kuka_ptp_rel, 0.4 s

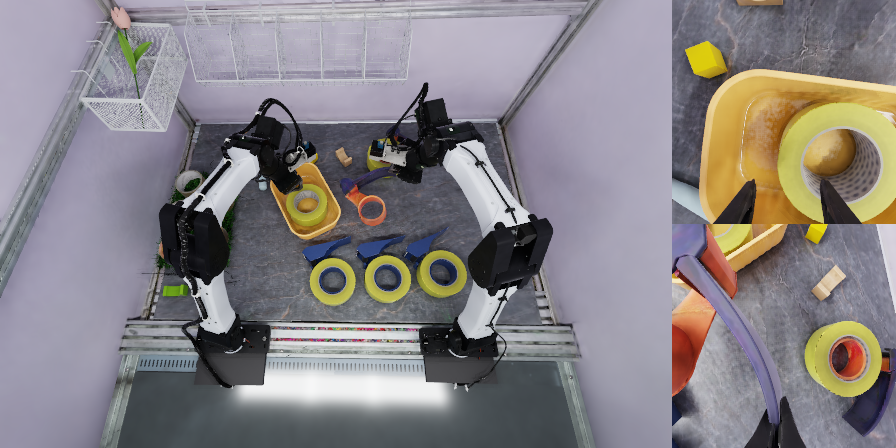R joints 14 115 107 -62 -21 -64, 436 -130 169, 25 43 -87, 96 -19 18, 3. L joints -15 118 100 -55 13 38, 440 153 102, 21 -29 -93, -81 -59 0, 46. Camera 0 0 851, 38 3 -93, 2 -100 -3

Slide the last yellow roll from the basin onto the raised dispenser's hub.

R: GRIP(0.0)
L: PTP_REL {A1 -0.01, A2 -0.35, A3 -0.37, A4 0.35, A5 -0.07, A6 -0.19}
L: GRIP(46.4)
